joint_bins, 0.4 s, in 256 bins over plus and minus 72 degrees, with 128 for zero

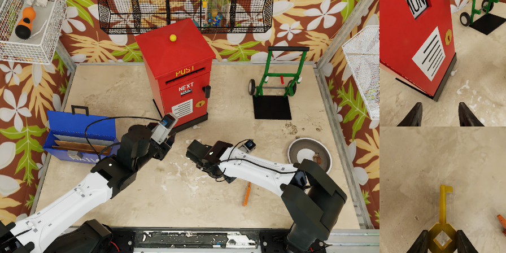R joints 51 104 67 -59 32 107, 253 -128 54, 35 -40 -85, -79 -61 -4, 33. L joints -35 70 41 -1 -5 12, 321 94 180, 75 -43 -50, -59 -77 -22, 45. Camera -5 10 855, 45 2 -89, 1 -100 -2

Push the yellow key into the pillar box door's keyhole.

113 109 110 171 98 102 73 128 128 128 128 128 128 124
